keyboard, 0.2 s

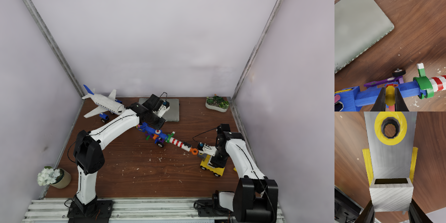R 261 803 318, 0 100 2, 48 -2 88, 46. L -35 731 512, 32 87 38, 77 0 -64, 14. Camera 896, 0 78 63, 100 -1 0

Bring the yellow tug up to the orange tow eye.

R> a1 x13 L> x1
